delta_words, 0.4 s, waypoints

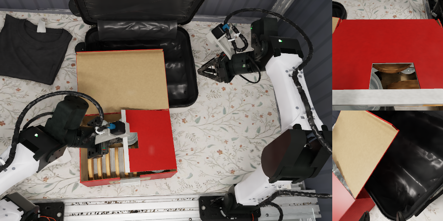R 190 659 387, -75 65 15, 54 45 71, 29. L -38 737 188, 81 57 9, 12 0 -99, 0. Camera 886, 11 93 36, 99 -12 0

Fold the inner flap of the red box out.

R right 41 down 8 near 25 tipaway 2 ccw 9 tipright 20 open 1 L right 29 up 63 near 23 tipleft 1
